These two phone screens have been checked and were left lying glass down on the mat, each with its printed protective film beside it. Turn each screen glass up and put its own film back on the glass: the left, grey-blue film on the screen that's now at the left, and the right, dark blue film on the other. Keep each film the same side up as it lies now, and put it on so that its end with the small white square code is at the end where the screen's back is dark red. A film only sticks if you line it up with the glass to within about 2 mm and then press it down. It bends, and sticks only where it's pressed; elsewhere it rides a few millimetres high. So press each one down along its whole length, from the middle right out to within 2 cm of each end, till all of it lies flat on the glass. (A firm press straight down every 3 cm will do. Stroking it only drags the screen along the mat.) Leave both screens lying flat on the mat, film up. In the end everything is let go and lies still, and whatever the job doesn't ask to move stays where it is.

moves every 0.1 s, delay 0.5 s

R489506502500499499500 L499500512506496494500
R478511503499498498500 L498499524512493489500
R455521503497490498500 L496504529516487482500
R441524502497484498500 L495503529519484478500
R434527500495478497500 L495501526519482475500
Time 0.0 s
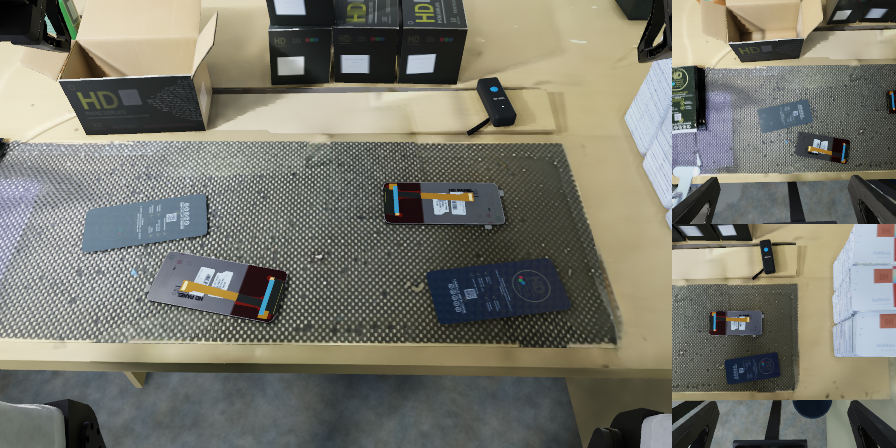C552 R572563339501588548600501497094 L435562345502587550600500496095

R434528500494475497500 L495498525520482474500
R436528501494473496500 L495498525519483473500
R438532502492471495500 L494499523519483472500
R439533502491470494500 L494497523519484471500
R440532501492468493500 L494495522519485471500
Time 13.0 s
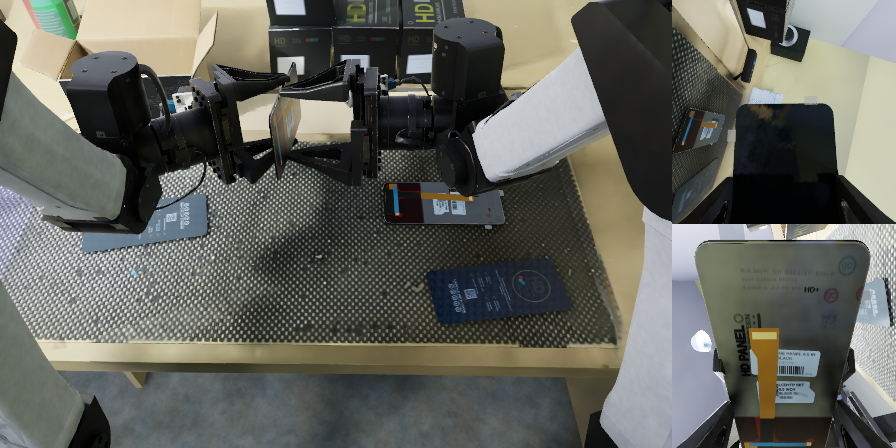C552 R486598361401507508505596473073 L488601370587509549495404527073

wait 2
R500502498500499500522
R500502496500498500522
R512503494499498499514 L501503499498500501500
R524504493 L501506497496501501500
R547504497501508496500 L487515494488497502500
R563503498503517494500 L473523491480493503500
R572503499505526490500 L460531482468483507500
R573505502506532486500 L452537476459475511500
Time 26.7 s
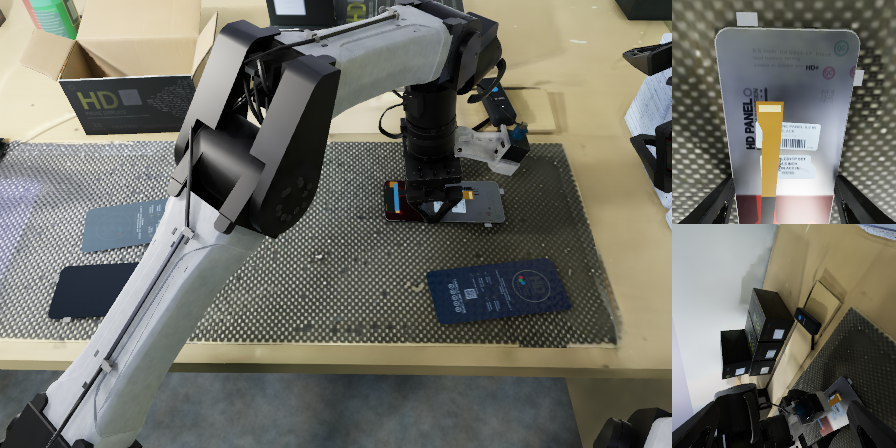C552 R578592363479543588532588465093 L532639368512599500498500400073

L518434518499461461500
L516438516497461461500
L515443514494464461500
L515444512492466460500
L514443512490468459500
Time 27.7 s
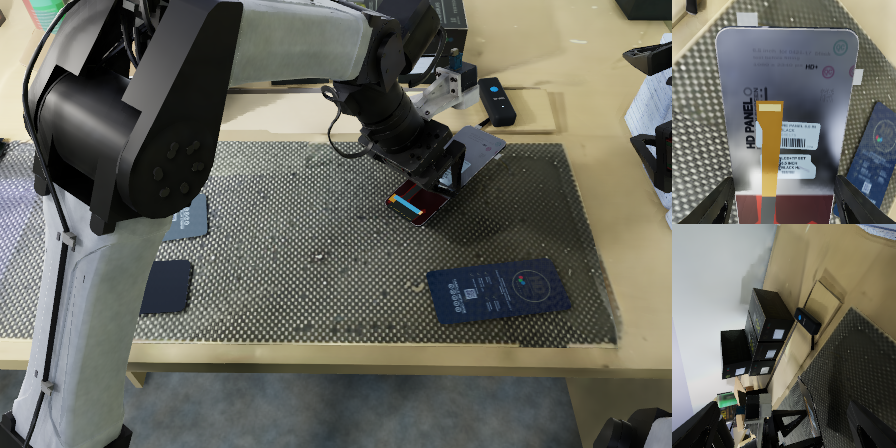C552 R578592363479543588532588465093 L531625365556583506560465428073

R452490511513486515500 L503432503481488456500
R439490510514480521500 L500431499480491456500
R435493507512476525500 L496431495479496458500
R434497506509473527500 L492430491478501460500
R438501506504473526500 L488434490478505465500
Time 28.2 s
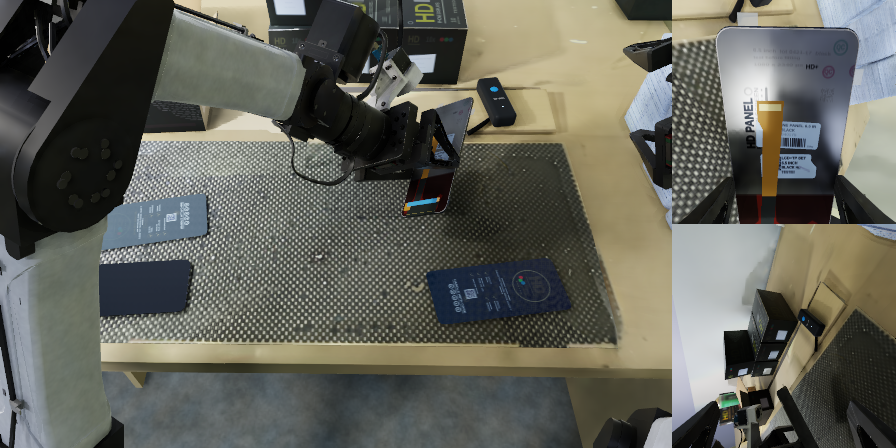C552 R575591364477539589531590469093 L529618364581558512558426467073

R440502505501474525500 L484440488478507470500
R442505506498478521500 L483454489482507478500
R444510506495482518500 L483468491487506485500
R453511503495487511500 L489479496495504491500
R463510502495492506500 L494486500501501496500
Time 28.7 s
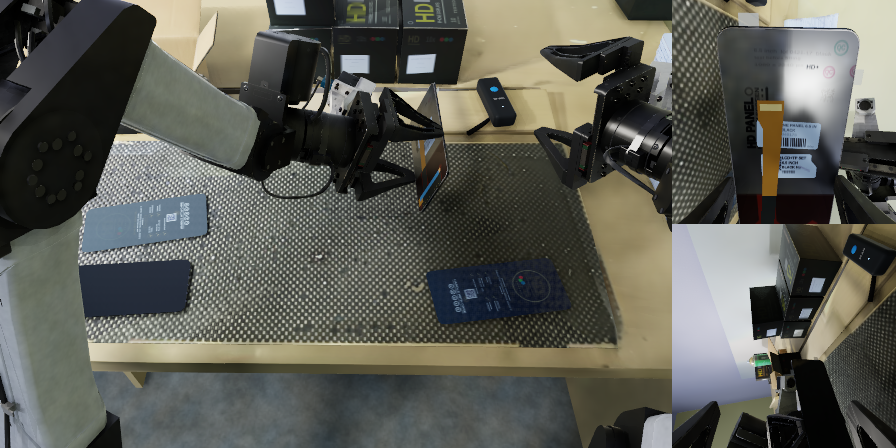C552 R551594367445521581510598482093 L526608362596525510524403510073

R481502502498497502500 L498489500504501497500
R493499505 L499490500506501498500
R502500507 L499490500506501498500
R503500506 L499490500506501498500
R502500506 L499490500506501498500
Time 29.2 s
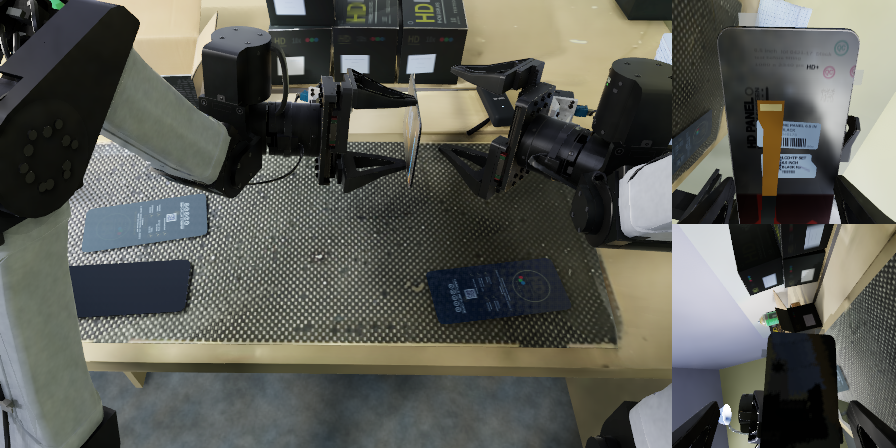C552 R528601368424514564495596474093 L521601360599510504508405532073

R502500506 L499490500506501498500
R502500505 L499490500506501498500
R501500504 L499490501506500498500
R501501502 L499491501505500498500
L499493501504500499500
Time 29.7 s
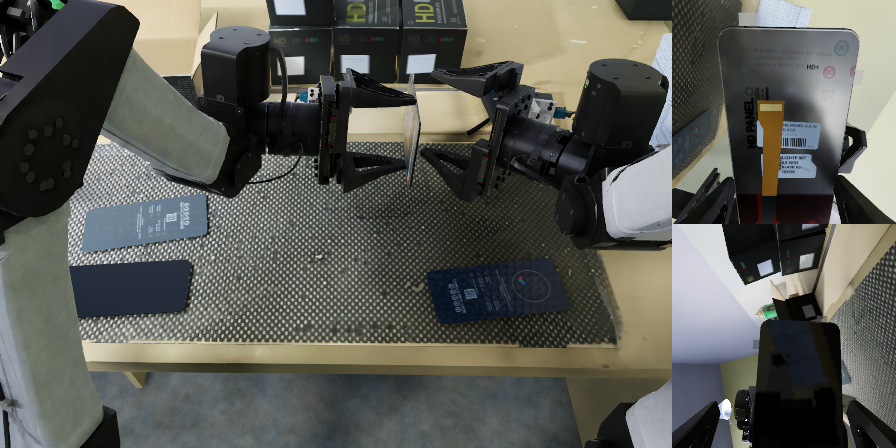C552 R526600368423514563495596474093 L521601360599510504508406532073

L499495500
L499496500
L500496500
L500496500
L500496500
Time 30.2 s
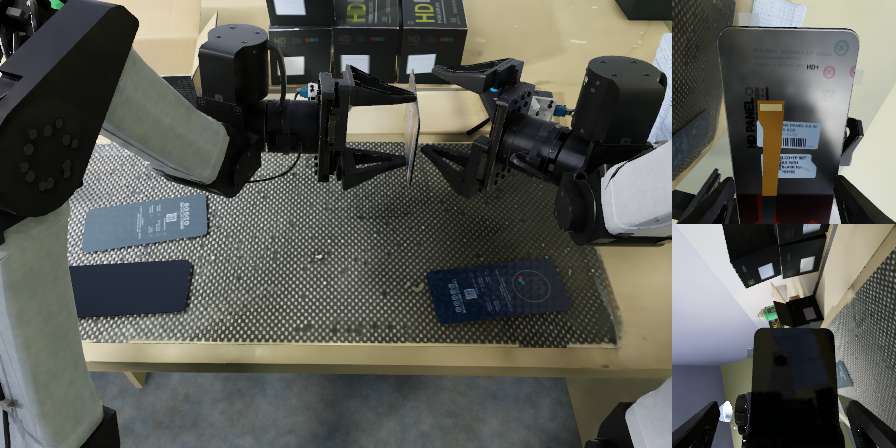C552 R526601369424514563495596473093 L520600360600508504507404528073

L500497500
hold
hold
hold
hold
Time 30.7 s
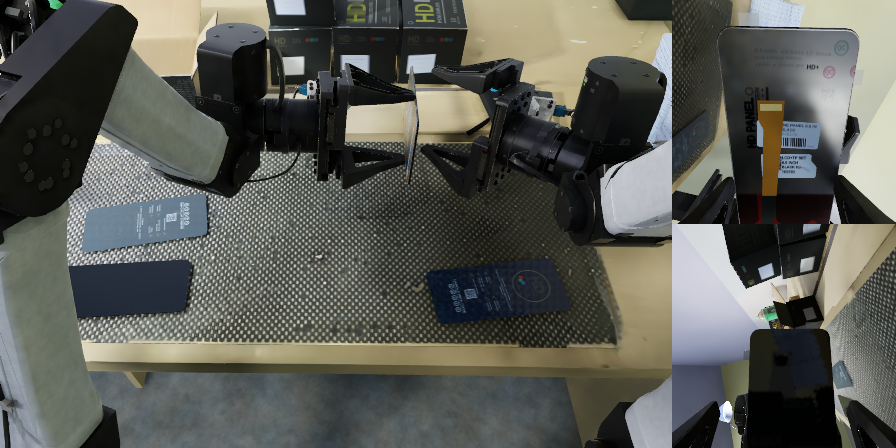C552 R526601369424513563495596473093 L520599360600508504506404527073

hold
hold
hold
hold
R495500503501501500500
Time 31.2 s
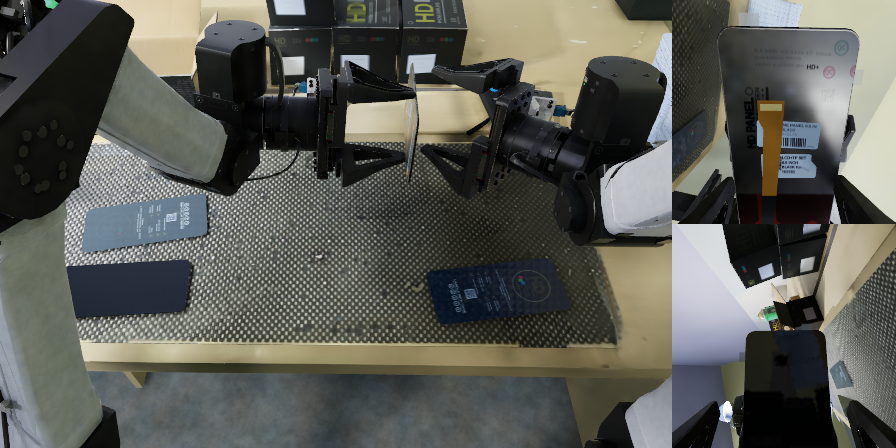C552 R526601369424513563495596474093 L520599360600508504506404527073

R490500507501502500500
R484501506500501500500
R479501503500499501500
R486501501
R493501500
hold
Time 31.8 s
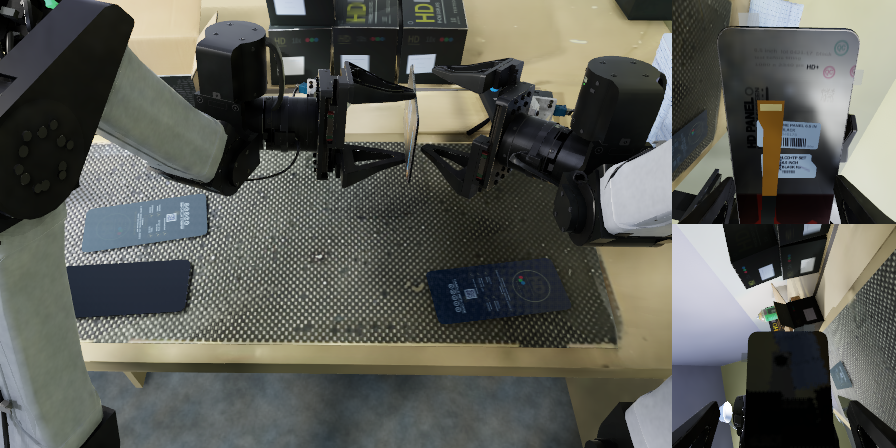C552 R526601370424513564495596474093 L520599360600508504507404527073

R499498500
R498499499
R498500499
R498500499
R498500499
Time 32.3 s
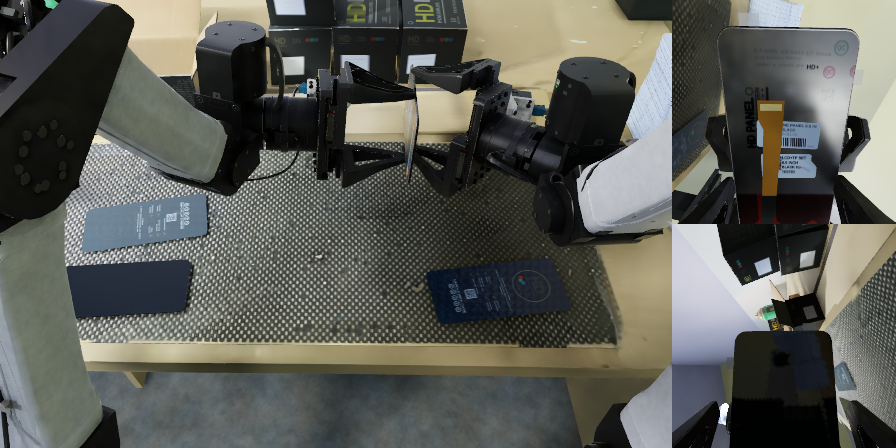C552 R521601371424513563495596474093 L520599360600508504507404527073

hold
R499500499499499500472
R500500499500500500472
R500500499500500500485
R500499499500499500493
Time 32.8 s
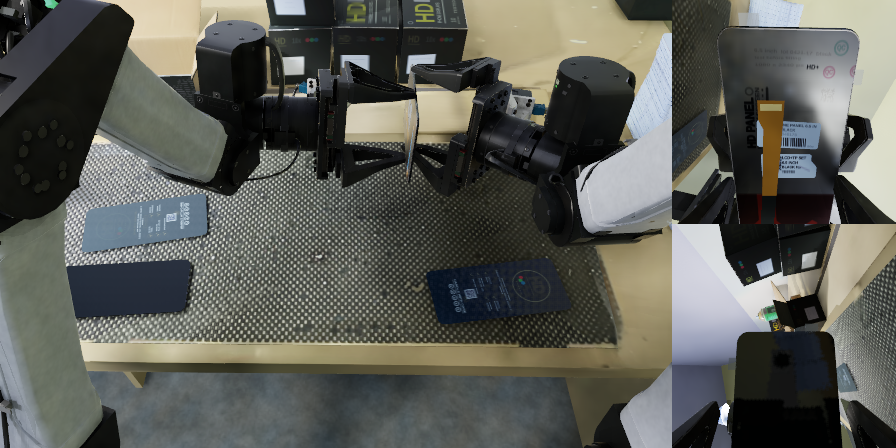C552 R521601371424513563494596474093 L520599360600508504507404527073

R500499499500500500493
R500500499500500500493
hold
hold
hold
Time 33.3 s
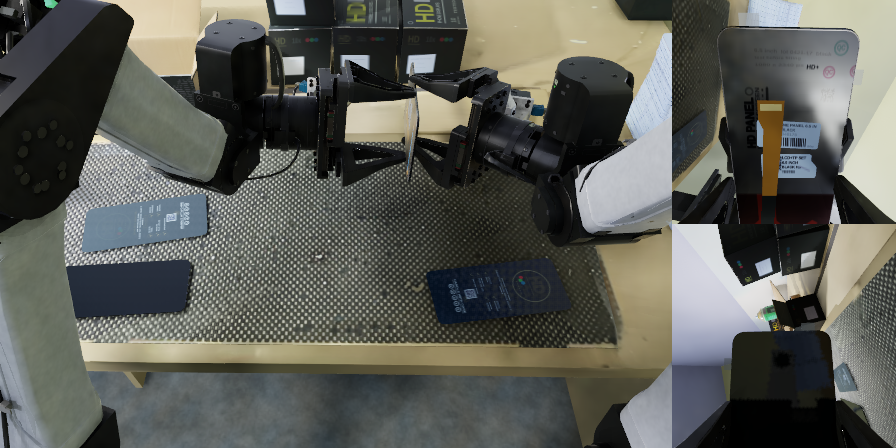C552 R521601371424513563494596473073 L520599360600508504506404526073

hold
L500501498499501500520
L500501496499502500520
R500505498497499499490 L488505496496502501513
R500510497494499499490 L476509495494501502500
R513521493483504498490 L457517497485492507500
R526530490474509496490 L444525496477483511500
R539534484464518491490 L441530492471476516500
R547537479456525486490 L443535492467471519500
R544531477456527481490 L448537489466470521500
